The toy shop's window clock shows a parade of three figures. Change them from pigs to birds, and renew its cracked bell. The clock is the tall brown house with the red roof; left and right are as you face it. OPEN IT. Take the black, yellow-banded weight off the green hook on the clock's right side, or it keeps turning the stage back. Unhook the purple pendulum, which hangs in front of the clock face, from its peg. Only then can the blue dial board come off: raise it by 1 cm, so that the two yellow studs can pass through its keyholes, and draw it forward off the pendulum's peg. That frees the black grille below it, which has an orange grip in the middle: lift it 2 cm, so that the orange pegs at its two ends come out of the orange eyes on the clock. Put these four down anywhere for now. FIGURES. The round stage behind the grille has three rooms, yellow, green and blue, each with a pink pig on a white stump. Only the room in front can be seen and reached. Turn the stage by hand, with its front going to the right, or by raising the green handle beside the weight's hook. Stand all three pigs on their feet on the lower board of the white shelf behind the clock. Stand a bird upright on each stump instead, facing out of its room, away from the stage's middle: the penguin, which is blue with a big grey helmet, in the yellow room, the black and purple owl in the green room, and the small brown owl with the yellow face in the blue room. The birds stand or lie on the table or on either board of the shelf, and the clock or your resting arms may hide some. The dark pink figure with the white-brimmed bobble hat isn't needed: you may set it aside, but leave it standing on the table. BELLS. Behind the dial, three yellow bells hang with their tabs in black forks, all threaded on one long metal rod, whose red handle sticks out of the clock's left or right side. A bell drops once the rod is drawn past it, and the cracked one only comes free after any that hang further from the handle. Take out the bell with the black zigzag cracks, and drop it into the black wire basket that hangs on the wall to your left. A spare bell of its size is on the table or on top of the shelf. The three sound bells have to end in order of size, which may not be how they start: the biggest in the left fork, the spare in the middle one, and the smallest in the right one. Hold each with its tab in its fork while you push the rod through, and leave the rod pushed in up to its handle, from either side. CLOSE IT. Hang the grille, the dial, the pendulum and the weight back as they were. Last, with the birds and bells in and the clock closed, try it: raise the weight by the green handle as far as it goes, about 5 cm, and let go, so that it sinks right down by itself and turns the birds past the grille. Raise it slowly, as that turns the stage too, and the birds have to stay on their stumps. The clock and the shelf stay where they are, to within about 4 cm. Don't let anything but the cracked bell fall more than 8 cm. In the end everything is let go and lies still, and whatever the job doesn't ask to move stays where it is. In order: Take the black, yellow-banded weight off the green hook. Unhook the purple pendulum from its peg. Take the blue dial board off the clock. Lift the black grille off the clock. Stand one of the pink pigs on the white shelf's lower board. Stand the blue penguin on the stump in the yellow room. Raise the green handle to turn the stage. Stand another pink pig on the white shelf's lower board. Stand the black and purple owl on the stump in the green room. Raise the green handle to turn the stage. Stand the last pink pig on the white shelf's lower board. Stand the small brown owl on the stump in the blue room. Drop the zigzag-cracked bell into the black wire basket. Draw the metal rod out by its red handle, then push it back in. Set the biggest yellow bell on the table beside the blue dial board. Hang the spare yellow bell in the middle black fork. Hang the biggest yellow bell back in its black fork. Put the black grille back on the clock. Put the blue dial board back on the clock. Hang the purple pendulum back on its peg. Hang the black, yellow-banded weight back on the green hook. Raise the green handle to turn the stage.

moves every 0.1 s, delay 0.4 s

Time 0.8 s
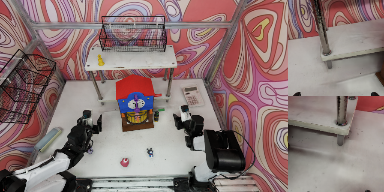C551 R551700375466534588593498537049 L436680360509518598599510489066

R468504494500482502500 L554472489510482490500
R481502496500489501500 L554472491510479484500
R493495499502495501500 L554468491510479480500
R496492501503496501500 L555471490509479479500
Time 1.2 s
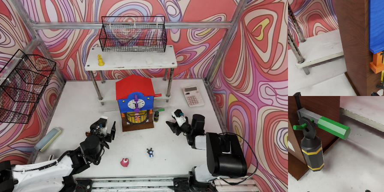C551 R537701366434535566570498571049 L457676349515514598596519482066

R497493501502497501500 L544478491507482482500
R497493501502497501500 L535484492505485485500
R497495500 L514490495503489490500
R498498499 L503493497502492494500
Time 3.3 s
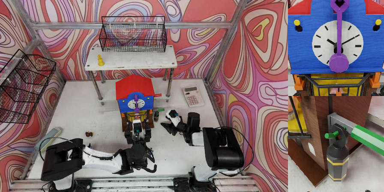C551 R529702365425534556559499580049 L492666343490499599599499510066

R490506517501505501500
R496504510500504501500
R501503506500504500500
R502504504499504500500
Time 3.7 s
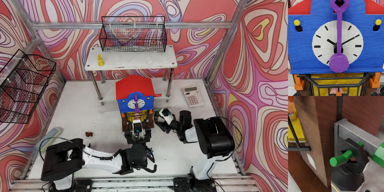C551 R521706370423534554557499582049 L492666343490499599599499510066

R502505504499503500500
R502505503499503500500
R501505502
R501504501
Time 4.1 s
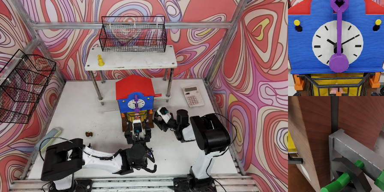C551 R519706373424533556558498581049 L492666343490499599599499510066

hold
hold
hold
R499501498
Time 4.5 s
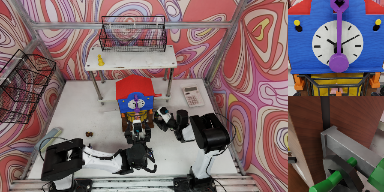C551 R519707374425534557560498580049 L492666343490499599599499510066

R499501498
hold
hold
hold
R501501499499500500460
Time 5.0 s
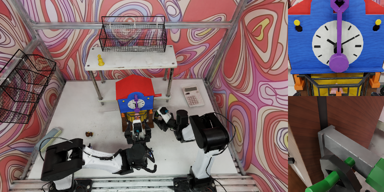C551 R519707374426534558561498579049 L492666343490499599599499510066

R501501499499500500460
R500501499499500500471
R501501499499500500473
R501501499499500500473
R501501499499500500473
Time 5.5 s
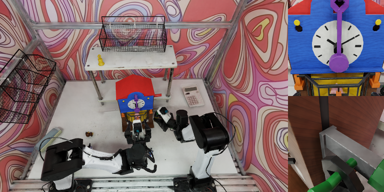C551 R519707374425534558561498580029 L492666343490499599599499510066

hold
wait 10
R500499497
R500496495
R500496495
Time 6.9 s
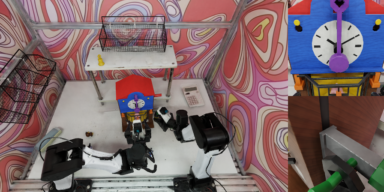C551 R519707374425534557561498580028 L492666343490499599599499510066

R501495494
R501494495
R501493495503500500490
R500493494503499500490
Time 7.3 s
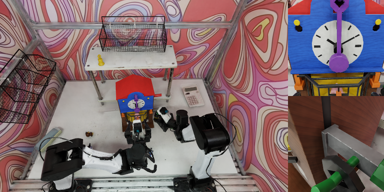C551 R519707373425535557561500580028 L492666343490499599599499510066

R500493494503499500490
R500493494503499500490
R500494493503499500490
R501494492503499500490
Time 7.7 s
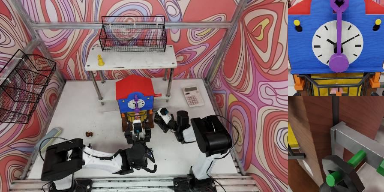C551 R519706371425535557561500580028 L492666343490499599599499510066

R500492496504500501490
R499483504509499501490
R498477509511499502490
R498477511512500502490
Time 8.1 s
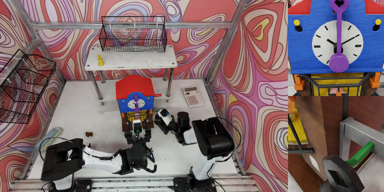C551 R520708367426538555561503580028 L492666343490499599599499510066

R498477511512499502490
R498478511512499501490
R498478510511499501490
R498480509510499501490
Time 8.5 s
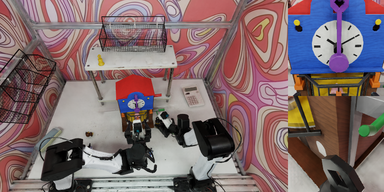C551 R520710364426540554561506579028 L492666343490499599599499510066

R498485508508499501490
R498490506506500501490
R499494504503500501490
R499498502
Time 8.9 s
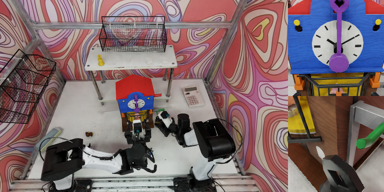C551 R520708365426538555561503580028 L492666343490499599599499510066

hold
R500502500
R500503500
R500503500
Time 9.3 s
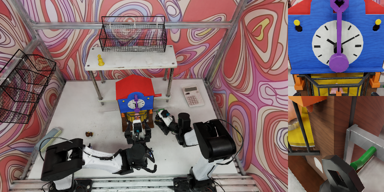C551 R520704367425533557560498580028 L492666343490499599599499510066

R500503499
R500504499
R500504499
R500503499
R501503500
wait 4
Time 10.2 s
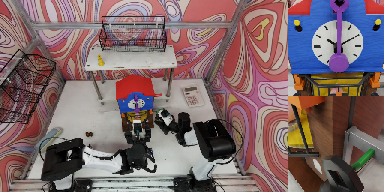C551 R520704367425533557560498580028 L492666343490499599599499510066

hold
R506499489500501499490
R512497478500503499490
R528494477498515498490
R542491482497527498490
R552491494495537497490
R559496501493544497490
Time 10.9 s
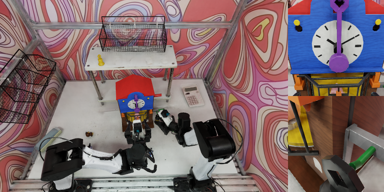C551 R520704366425534557561499579028 L492666343490499599599499510066

R562504506491547497490
R565512508490549498490
R566518513491551499490
R566518516494551499490
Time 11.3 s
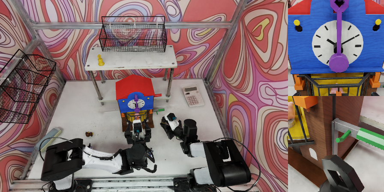C551 R530698361440533573576498564028 L492666343490499599599499510066

R565516523498551499490
R566508531504552499490
R564496540511552499490
R562486544517552498490
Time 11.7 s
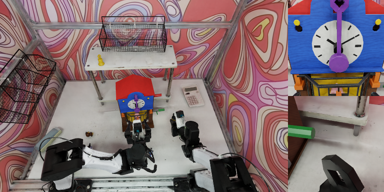C551 R546699364476540589596500526028 L492666343490499599599499510066

R553488536518544498490
R543494524516536498490
R531500509512525498490
R522502501509517498490
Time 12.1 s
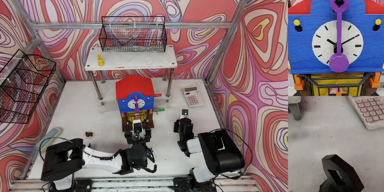C551 R562710372517548586598497482028 L492666343490499599599499510066

R516498498508511498490
R512498497506509498490
R510498496504507498490
R509498495502506498490
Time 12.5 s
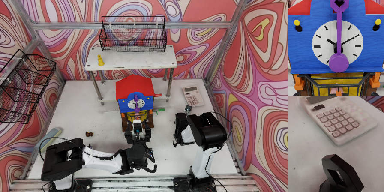C551 R571713381542539582589498455028 L492666343490499599599499510066

R509498495501506498490
R509499495501506498490
R509498495501506497490
R509498495501506497490
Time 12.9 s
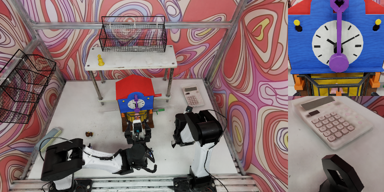C551 R572714382544535582588501452028 L492666343490499599599499510066

R508498495500505498490
R506498496500504498490
R503499497
R502499498
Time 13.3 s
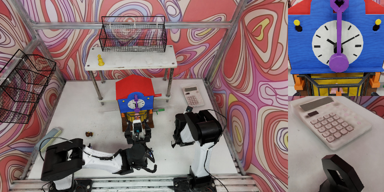C551 R573714382546535582587501451028 L492666343490499599599499510066

hold
hold
hold
R499500500500499500535 L500500510499499500500
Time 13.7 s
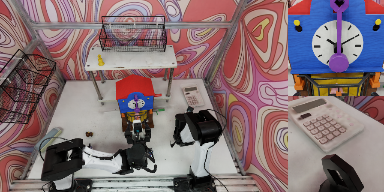C551 R575713381550533580585500447028 L492666343490499599599499510066

R499500500500499500535 L501501520499498500500
R499501499500499500529 L502500528500497500500
R499504498 L501502533
R493501488497499500500 L501503530
R487497479497499500500 L501500527
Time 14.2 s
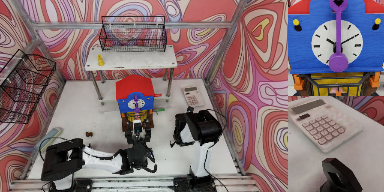C551 R575713381550533580585500447046 L493666344489499599599499511066

R482490472497498500500 L501497525
R481485470498498501500 L501498525
R483479472497495500500 L501500518
R483477473495491500500 L502501511
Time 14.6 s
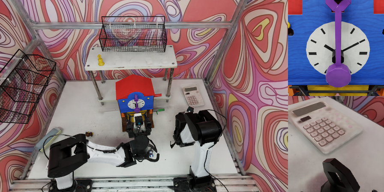C551 R574712379550532581585501447061 L492667352485499599599500515066

R484475476493487499500 L503500505
R483478478491483498500 L503500504
R480483479488480496500 L502500504
R477488478486477495500 L501500503
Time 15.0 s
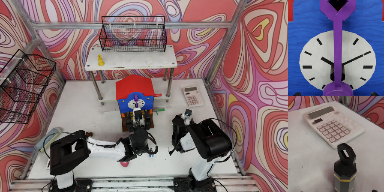C551 R567703372545530584588503452061 L492666358485499599599500515066

R474489478484475494500 L500500503
R472486478485474494500
R469478478485472494500
R467473476486470494500
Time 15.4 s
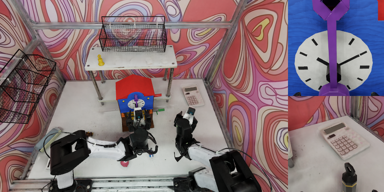C551 R563687366533526591593507464061 L493666359487499599599500513066

R464468473486467494500
R462467470486465494500
R465474471486468494500
R470482474487472495500
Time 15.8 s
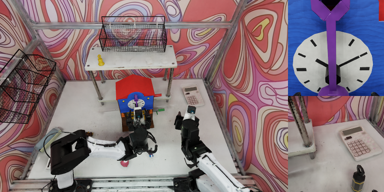C551 R557675360514529595599504485061 L493667359488499599599499512066

R478500480488480495500
R486508486490487497500
R491509491493491498500
R493504494495494499500
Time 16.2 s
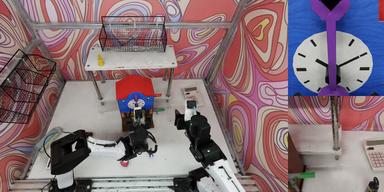C551 R548658354488532594599501512061 L493667359488499599599499512066

R495500496497495499500
R495498497498496500500
R496497498499497500500
R498499499
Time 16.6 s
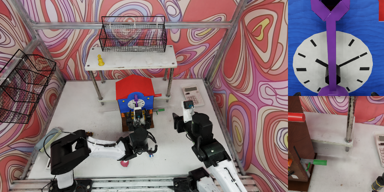C551 R545659350479539590597500523061 L493666359488499599599499512066

hold
hold
hold
hold
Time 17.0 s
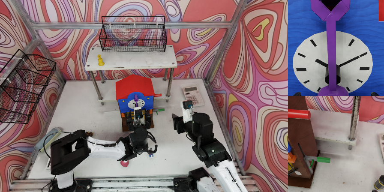C551 R544659349476541588596500526061 L493667359488499599599499512066

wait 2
L499500500500499500460
L499500500500499500460
L499500500500499500460
L500500500500499500471
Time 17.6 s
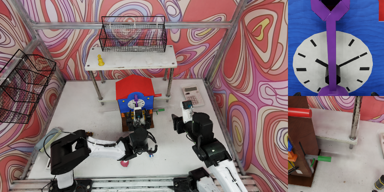C551 R544659349476542588596500527061 L493667359488499599599499512066

L500500500500500500471
L500500500500500500471
hold
hold
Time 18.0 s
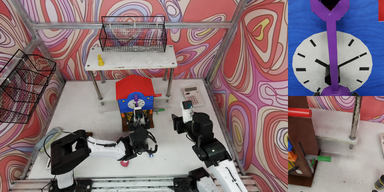C551 R544659349476542588596500527061 L493667359487499599599499513029

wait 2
L500498497
L500497495
L501496492
L501495490
L500495491
L500494489
L500493487
L500493488
L500492487
L500492485
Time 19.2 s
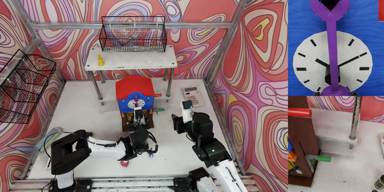C551 R544659349476542588596500527061 L493667359487499599599499513029

L500492485
L500493486
L500494488
L499495490
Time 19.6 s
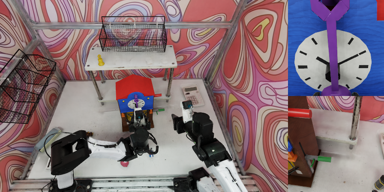C551 R544659349476541588596500527061 L493666358486499599599499514029

L499495492
L497497497
L496498502
L497499503
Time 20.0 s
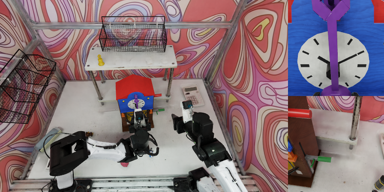C551 R544659349476541588596500527061 L493665356486499599599499514029

L499500502
hold
L500498491499500499490
L500495482
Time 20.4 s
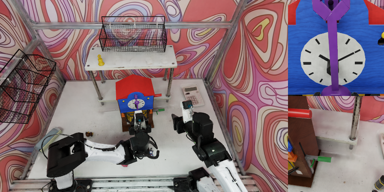C551 R544659349476541588596500527061 L494664354487499599599499513029

R488500500503501501500 L494491483498501495490
R477500500506502502500 L491489487498502491490
R465502500508503503500 L483486498496503487490
R466507502509508503500 L479485505494504484490
R465508505510512504500 L470481512491507479490
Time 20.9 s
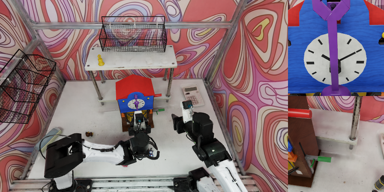C551 R544659349476541588596500527061 L493663352487500599599500513029

R463506507512514505500 L462477519488510474490
R464503508514515506500 L458484521482512473490
R465499508516516508500 L459493520477513473490
R468495507516515509500 L467518518470514481490
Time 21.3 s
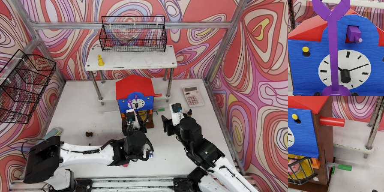C551 R529658348469533589594499533061 L487655349490504599599486510029

R469494504516514509500 L474536516465514487490
R471491503516512509500 L478559512458514495490
R471493501515511508500 L480573509454513500490
R473493501513509507500 L481578506453513502490
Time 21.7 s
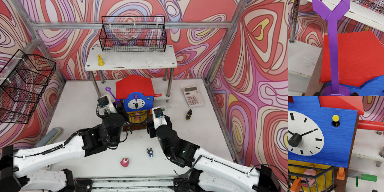C551 R512663349474524594596496528061 L469645357499518598592460508029

R474490500512508507500 L482581505452513504490
R485486500510507507500 L484583505452514505490
R495486499507505505500 L486579506454515506490
R503491499504504503500 L491577508456517506490
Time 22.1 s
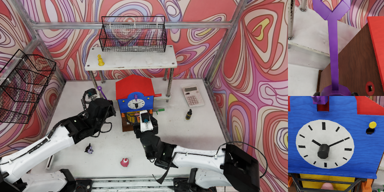C551 R499664350480510597598497520061 L456659364506552585590461517029

R503495499502503501500 L494577509458518507490
R502500498 L498573509462518507490
R501502498 L499569508465518507490
R500504498 L500555503474514505490
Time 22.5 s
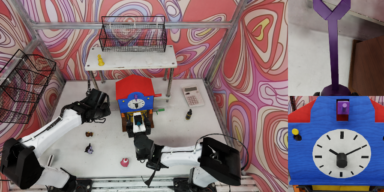C551 R493662350484501599599501516061 L446685368505586550594479526029

R499504499 L500544501482510503490
R499504500 L499531496489506501490
R499504500 L500524498494503500490
R499503500 L500519501496501500490
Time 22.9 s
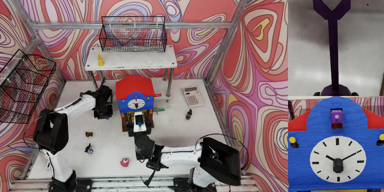C551 R494660350486499599599503514061 L444709373501599514599496516029

L500519501497500500490
L499518499496500500490
L499516498496499500490
L499515497496499500490
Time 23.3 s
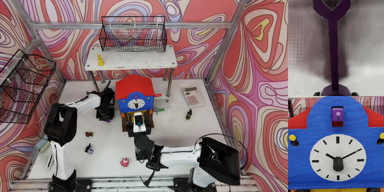C551 R494661350487499599599501513061 L444717373500600505600500509029

L498514497495499500490
L498514496495499500490
L498514496495499500490
L499512497496499500490
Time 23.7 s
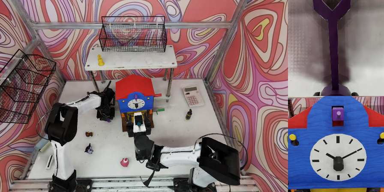C551 R494661350487499599599501513061 L445718374500600506600499508029

L499506498
hold
hold
R499501511 L500500500
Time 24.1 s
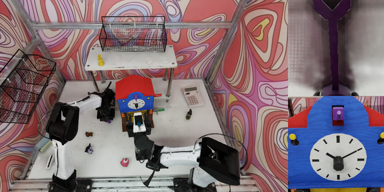C551 R494661350487499599599501513061 L444720373500600503600500509029

R497502523500499499500 L501499500
R496500530 L501499500499500500522
R495497531 L501499500499500500522
R493494527501497502500 L501499500499500500519
R492495526501497502500 L500498500
